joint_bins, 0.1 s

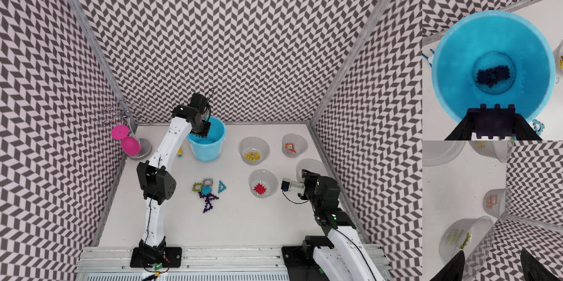R joints -2 37 22 -13 3 -89, 276 -319 157, 87 -8 -48, 48 -3 87, 64. L joints -21 122 134 -72 -3 0, 480 125 236, 46 -14 -88, -35 -94 -3, 48. Camera -103 74 892, 63 1 -78, 0 -100 -1

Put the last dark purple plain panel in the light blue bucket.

128 128 128 128 128 128 175 128 128 113 142 128 127 87
